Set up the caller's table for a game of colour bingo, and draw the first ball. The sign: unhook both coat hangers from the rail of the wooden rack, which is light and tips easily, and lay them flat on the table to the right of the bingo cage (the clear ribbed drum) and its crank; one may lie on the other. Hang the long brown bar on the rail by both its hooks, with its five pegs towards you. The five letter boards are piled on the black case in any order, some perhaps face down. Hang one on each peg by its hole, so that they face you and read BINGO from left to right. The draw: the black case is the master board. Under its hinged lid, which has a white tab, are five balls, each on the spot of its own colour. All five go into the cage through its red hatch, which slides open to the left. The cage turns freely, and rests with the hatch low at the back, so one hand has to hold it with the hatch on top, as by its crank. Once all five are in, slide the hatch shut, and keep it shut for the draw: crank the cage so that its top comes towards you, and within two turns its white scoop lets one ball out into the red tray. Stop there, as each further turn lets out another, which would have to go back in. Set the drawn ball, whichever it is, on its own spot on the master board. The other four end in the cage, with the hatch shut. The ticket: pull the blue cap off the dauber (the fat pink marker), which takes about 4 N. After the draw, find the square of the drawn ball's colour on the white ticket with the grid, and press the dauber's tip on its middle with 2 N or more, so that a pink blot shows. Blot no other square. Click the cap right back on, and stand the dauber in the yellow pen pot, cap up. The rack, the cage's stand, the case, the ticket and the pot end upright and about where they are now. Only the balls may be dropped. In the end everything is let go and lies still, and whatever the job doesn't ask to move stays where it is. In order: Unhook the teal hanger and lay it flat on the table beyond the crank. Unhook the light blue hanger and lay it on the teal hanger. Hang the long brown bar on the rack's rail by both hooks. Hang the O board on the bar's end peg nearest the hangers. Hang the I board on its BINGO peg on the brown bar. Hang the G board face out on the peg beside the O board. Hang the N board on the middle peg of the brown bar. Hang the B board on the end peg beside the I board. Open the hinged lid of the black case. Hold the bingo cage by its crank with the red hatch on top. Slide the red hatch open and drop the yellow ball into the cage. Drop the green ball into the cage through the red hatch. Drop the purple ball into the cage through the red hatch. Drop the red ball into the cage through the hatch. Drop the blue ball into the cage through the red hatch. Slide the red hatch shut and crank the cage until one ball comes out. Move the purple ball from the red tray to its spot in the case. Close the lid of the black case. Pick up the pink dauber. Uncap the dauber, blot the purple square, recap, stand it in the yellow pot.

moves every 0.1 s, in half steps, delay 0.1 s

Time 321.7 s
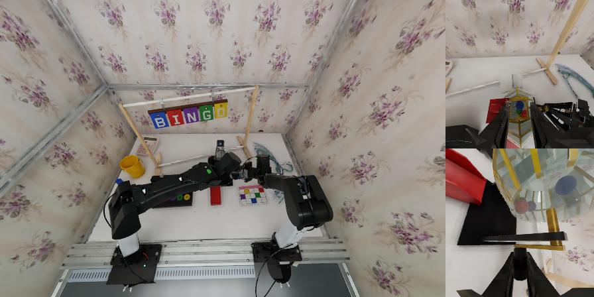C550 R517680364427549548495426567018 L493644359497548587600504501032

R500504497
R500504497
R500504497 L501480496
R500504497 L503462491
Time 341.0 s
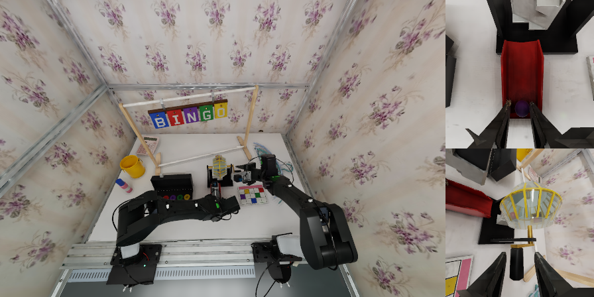C550 R517666353428550549495427568044 L488694321492584554600504508031

L503502497
L501502496
L501502496
L501502496
hold
hold
L501502496
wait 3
L501502499497502500485
L501502499497502500485
L501500499499502499492
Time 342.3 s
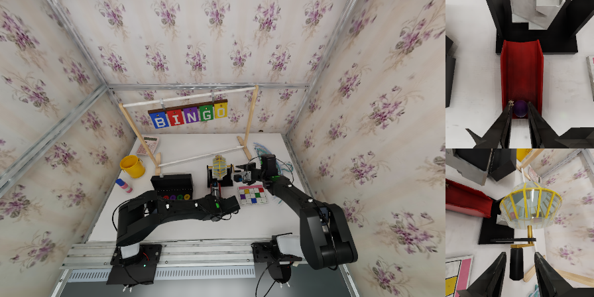C550 R517666353428550549495427568044 L488694321493584554600504508023

hold
hold
hold
L499482499500500500506
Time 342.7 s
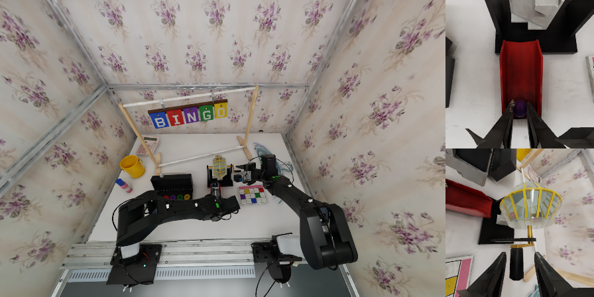C550 R517666353428550549495427568044 L488694321493584554600503508021

L499462499
L496424499
L493386502
L466382506
L439394514507500498500
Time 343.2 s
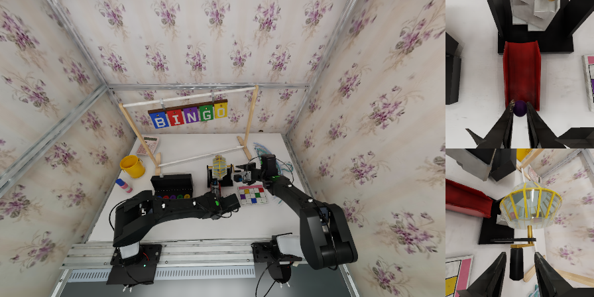C550 R517666353428550549495427568044 L488688319493586551600504507021

L432428515507498501500
L417460520509498506500
L414476520509498506500
L407478521510500501500
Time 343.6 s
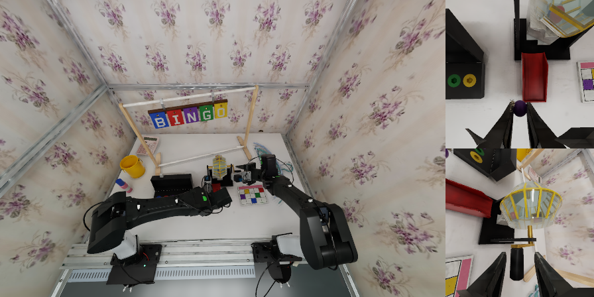C550 R517666353428550549495427568044 L480680320494586550600502507021

L413468527513500496500
L420466531514500494500
L424468532515500496500
L423472531515502496500
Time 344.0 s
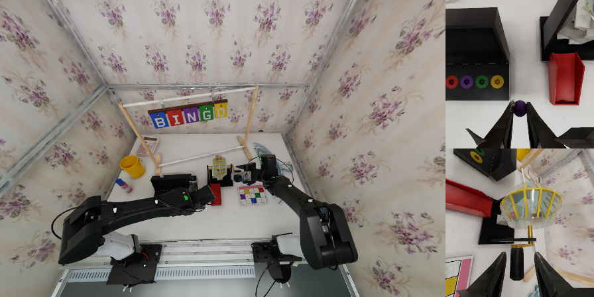C550 R517666353428550549495427568044 L463681320492587548600506507021

L418474529514502497500
L418472529514502497500
L421472529514502497500
L421476529514504497500
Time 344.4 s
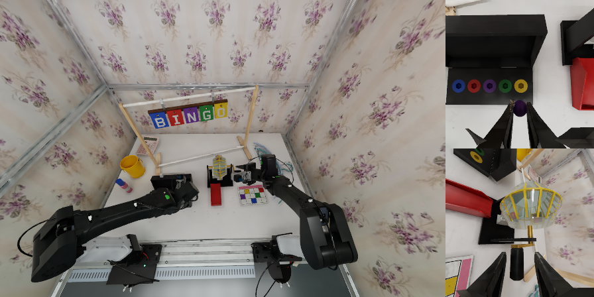C550 R517666353428550549495427568044 L448681321492587549600505508021

L420478528514504500500
L427492529514504500500
L440502531514506500500
L462502527514506500500
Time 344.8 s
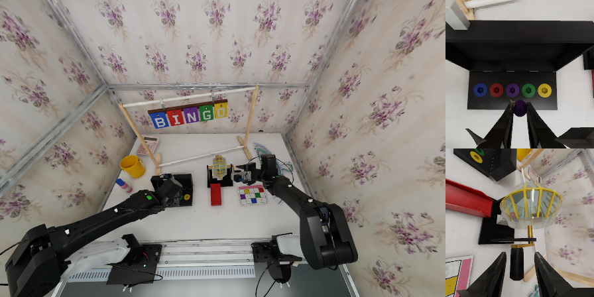C550 R517666353428550549495427568044 L432682323493587549600504509021

L485504530514504500500
L502504533517504497500
L503508531517500497500
L499508530516498498500
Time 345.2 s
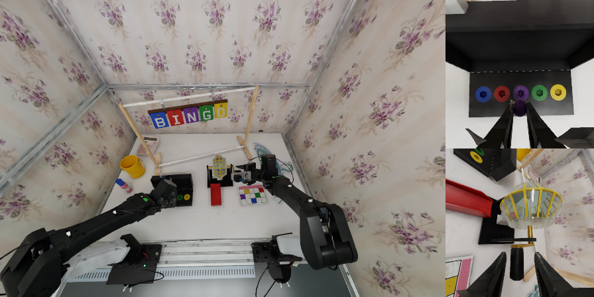C550 R517666353428550549495427568044 L429687323494587549600504505021

L500498531517496500500
L502492533517496500500
L500492531517496500500
L498494528514494500500
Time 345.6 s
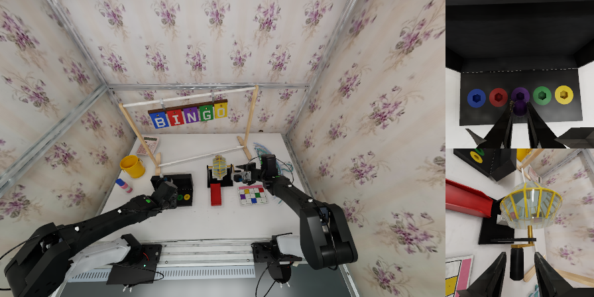C550 R517666353428550549495427568044 L429691324495587549600503504021

L498496525514494500500
L496498524514494500500
L493496521513494501500
L490496516509494503500
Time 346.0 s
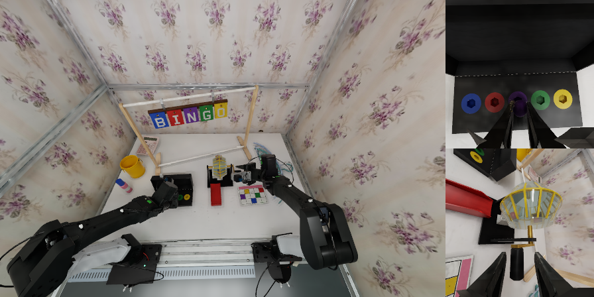C550 R517666353428550549495427568044 L430692325497586552600501504021

L489496511507494504500
L486498509506494506500
L486496509506494506500
L486496509506494506500
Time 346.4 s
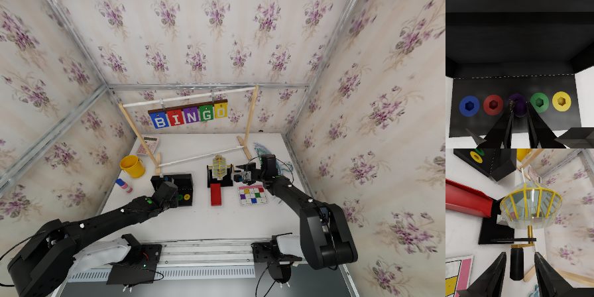C550 R517666353428550549495427568044 L431692326497585553600501504021

L487496507506494506500
L487496507506494506500
L487496507504494504500
L489496506503496506500
L492496506
L496496504
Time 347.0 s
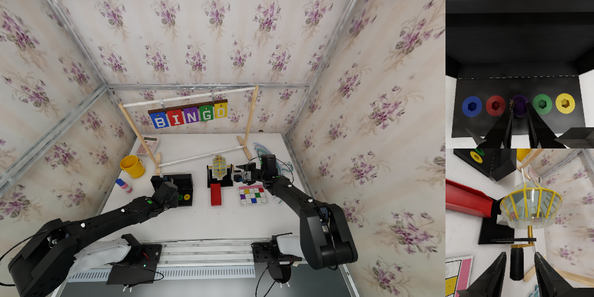C550 R517666353428550549495427568044 L429692326495584554600502506021

L499494504
L499494504
L500494503
L500494503
L500496503
L500496503
L500496503
L500496503
L500496503
L500496503
L500496503
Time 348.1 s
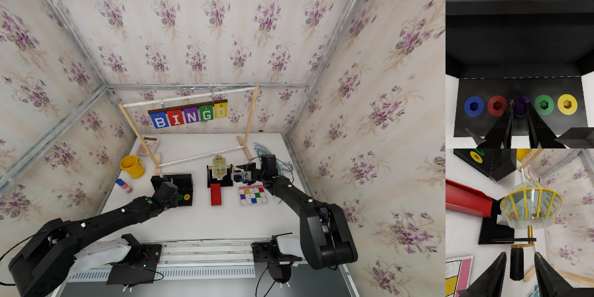C550 R517666353428550549495427568044 L429692326494584554600503506021

L501496501
L503496503
L503496503
L504498501
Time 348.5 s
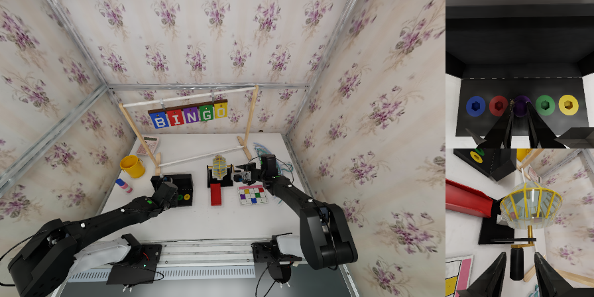C550 R517666353428550549495427568044 L428692326493584554600504507021

L506498503
L506498503
L509498506
L511498508
L510500507
L507502504
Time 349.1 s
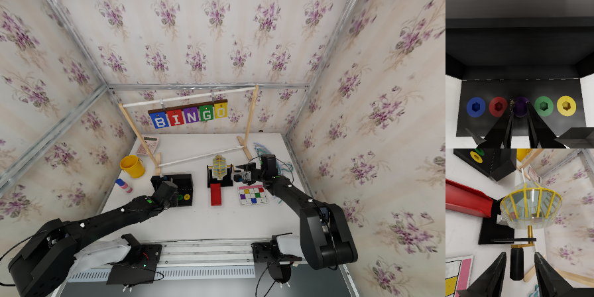C550 R517666353428550549495427568044 L429691327493584554600504507021

L506504500
L506504500
L506504500
L506504500
L504504501
L504502501
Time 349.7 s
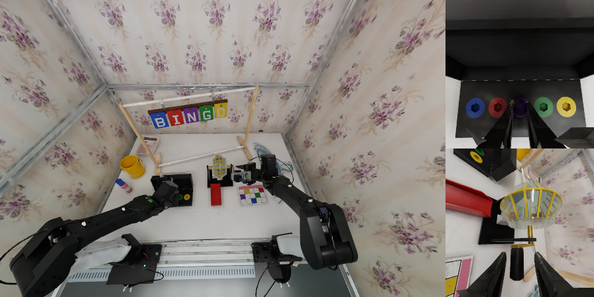C550 R517666353428550549495427568044 L429692327493584554600504507021

L503500503
L503498503
hold
hold
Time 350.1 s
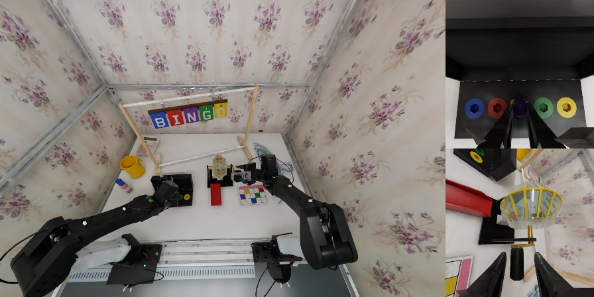C550 R517666353428550549495427568044 L429692328493584554600504507021

hold
hold
L501500499499500499514
L501500499499500499513
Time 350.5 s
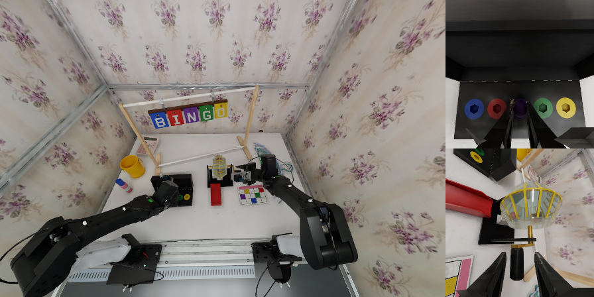C550 R517666353428550549495427568044 L429692328493584554600504507023

L501500499500500500508
hold
hold
hold
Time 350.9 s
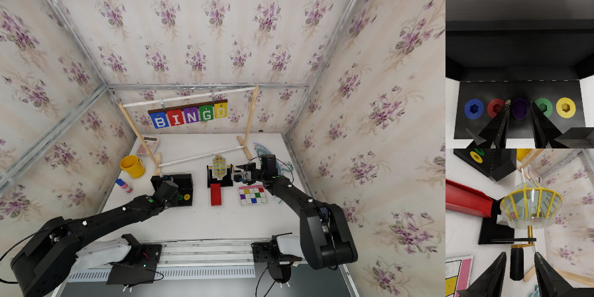C550 R517666353428550549495427568044 L429692328493584554600504507033

L500482500
L500464500
L499424496
L496396490497500500500
L482400496484500502500
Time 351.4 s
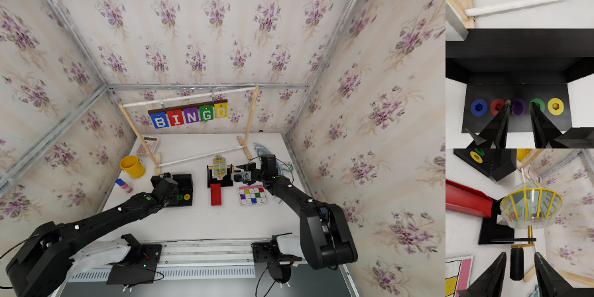C550 R517666353428550549495427568044 L430684330495582556600501507033

L466422500470500505500
L451458511452502509500
L446480515441506509500
L449490521435510507505
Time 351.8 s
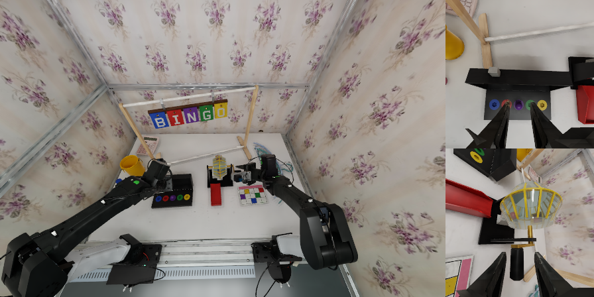C550 R517666353428550549495427568044 L427666336494586551599500511033

L452488520434512502505
L455486518434512500505
L461486512436512499500
L474498489448512499500
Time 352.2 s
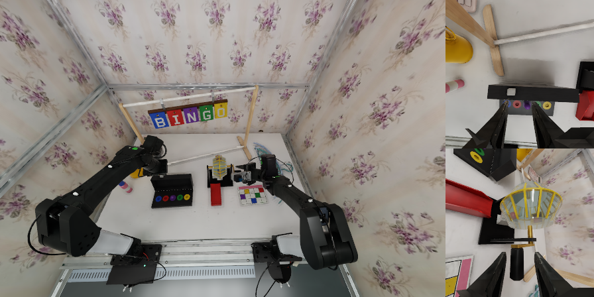C550 R517666353428550549495427568044 L419661348494596527599503512038

L481514473455510498500
L484526468458508498500
L487538473466506498500
L490546479475506498500
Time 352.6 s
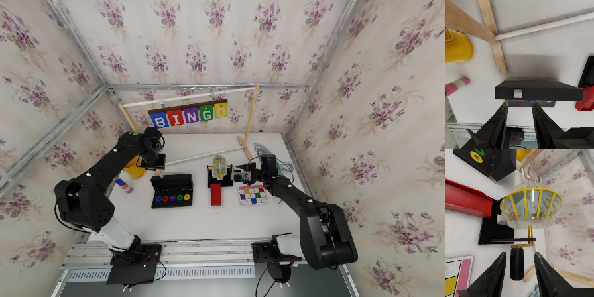C550 R517666353428550549495427568044 L416662350495599510600504509039

L495544476482504496500
L498534476484504496500
L498536479486502497500
L498536482486502497500
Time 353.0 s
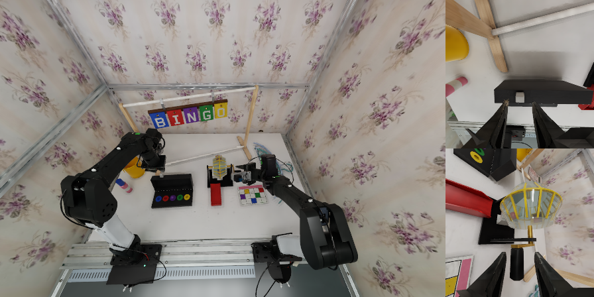C550 R517666353428550549495427568044 L415665349496600505600504507039

L496540482486502497500
L496540482486502497500
L496540482487502499500
L497538483487502499500
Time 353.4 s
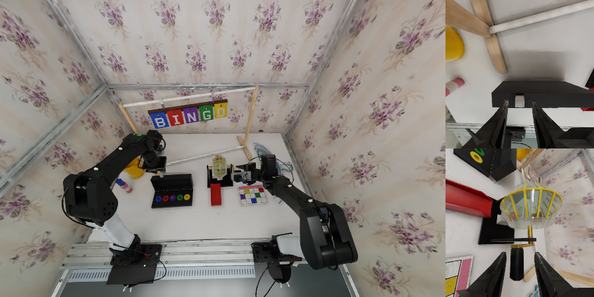C550 R517666353428550549495427568044 L415668349496600503600503507039

L498534482487502499500
L497528483489502497500
L497522480489502497500
L497520480490502499500
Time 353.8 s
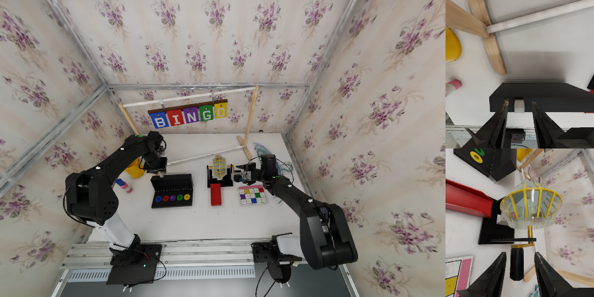C550 R517666353428550549495427568044 L415670350497600503600503507039

L495520479489502500500
L495520479489502500500
L497514483490502499500
L497510486492502500500
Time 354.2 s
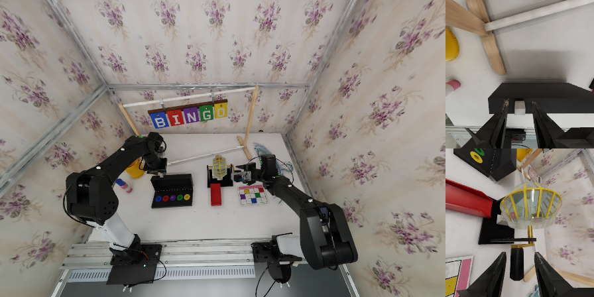C550 R517666353428550549495427568044 L415671349497600502600503507039

L498506490494500500500
L500504492
L500502494
hold
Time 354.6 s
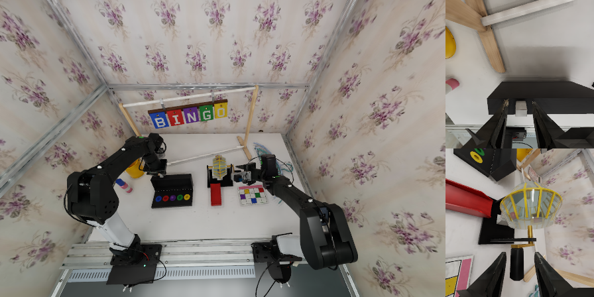C550 R517666353428550549495427568044 L415672348497600500600503506039

hold
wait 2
L500498500500500500495
L500498500500500500495
L500498500500500500495
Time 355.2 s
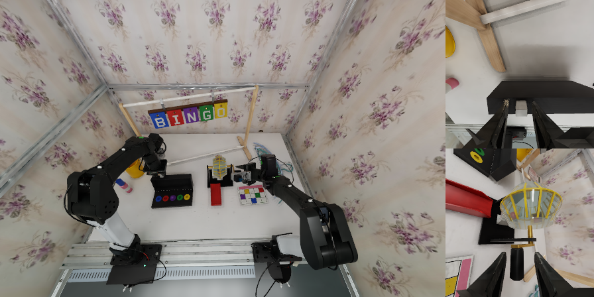C550 R517666353428550549495427568044 L415673347497600499600503506038

L501498501500500500495
L500498503500500500495
L500498503500500500495
L500498503500500500495
